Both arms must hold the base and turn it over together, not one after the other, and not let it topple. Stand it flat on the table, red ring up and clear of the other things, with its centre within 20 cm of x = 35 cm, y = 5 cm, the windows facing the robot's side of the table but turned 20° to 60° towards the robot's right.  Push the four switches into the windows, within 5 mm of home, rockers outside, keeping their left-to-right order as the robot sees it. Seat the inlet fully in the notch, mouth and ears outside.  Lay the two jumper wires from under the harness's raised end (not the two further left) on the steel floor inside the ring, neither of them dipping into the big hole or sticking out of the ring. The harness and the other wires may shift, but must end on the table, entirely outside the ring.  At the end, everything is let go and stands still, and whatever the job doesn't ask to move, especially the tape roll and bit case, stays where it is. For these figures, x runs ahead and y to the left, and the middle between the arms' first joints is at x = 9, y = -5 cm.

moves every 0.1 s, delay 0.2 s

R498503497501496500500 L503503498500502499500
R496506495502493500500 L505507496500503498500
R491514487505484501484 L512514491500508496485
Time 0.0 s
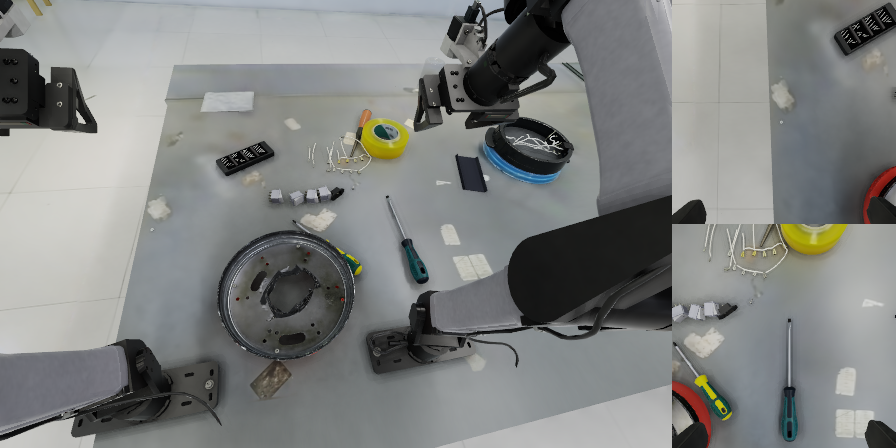C555 R552569350490590542598502519092 L418565326491587548599501516092

R486515481510475502484 L519517487502512494485
R480517475514466503475 L527521481503517492474
R475518474518459504483 L532525478505521489481
R471522475519454504475 L537531477505525487470
R470523475520451504484 L540534476505527486480
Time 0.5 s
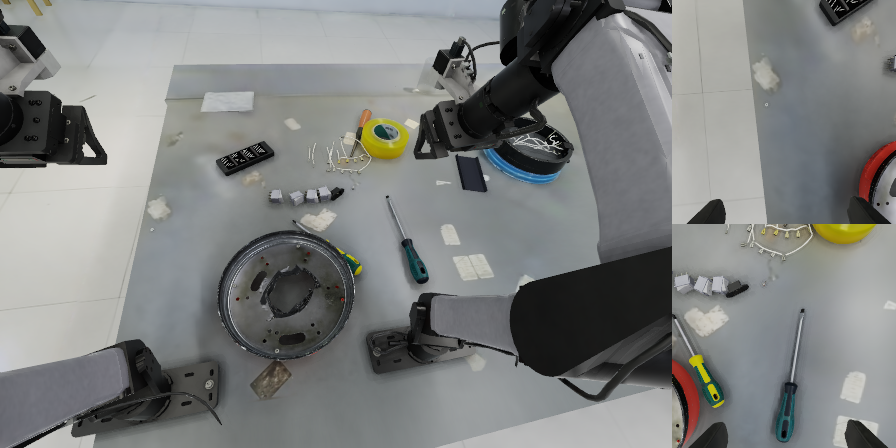C555 R550579342482589541592501538065 L423575321501590544600495507065

R468521475520450504476 L543534477505529485470
R467521474521449505484 L544534477506529485479
R467521472521449505476 L544534476507529484474
R467522470521449506483 L543534475507529484485
R467524467521449506478 L541534476507526485489
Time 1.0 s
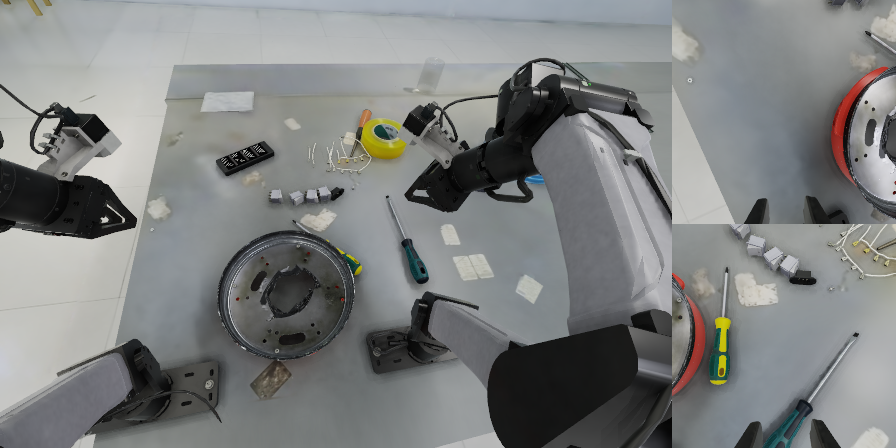C555 R543593331457582538561495579026 L436593308529589536595478479017

R466526464520450507487 L540534477507524486500
R466531460518453506500 L537531480507520487500
R465535456517456505500 L534528483507518488500
R468532460514463503500 L529521487507515490500
R472527466514469501500 L525516490506513491500
